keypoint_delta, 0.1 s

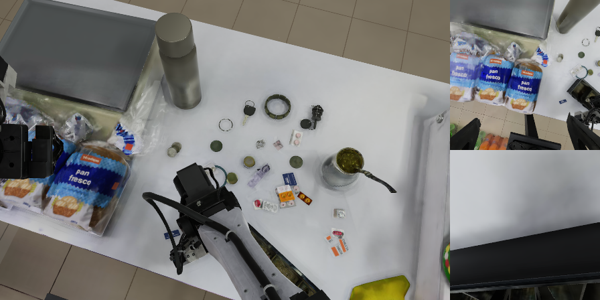R 16 765 120, 19 98 8, -50 3 87, 22. L -282 473 193, 4 90 43, 100 -2 -5, 92. Camera 782, 0 93 37, 100 0 0

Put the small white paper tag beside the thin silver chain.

R501511501500498495505501488 L500500500500500500500500500
